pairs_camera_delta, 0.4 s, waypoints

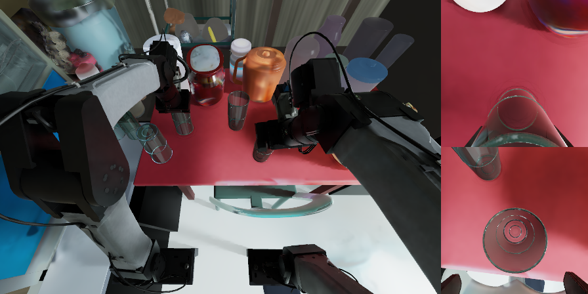R 150 -26 448, -6 5 100, 99 -11 6, 92. L -148 -136 591, 1 12 99, 100 0 -1, 55. Camera 553, -1 -50 -86

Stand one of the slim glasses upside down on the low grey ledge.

R: position x=+1 y=-3 z=-3 rotation rx=+1.4 ry=+0.6 rz=+0.4 | L: position x=-126 y=+13 z=-55 rotation rx=+4.2 ry=-7.7 rz=-11.7 grip=-41
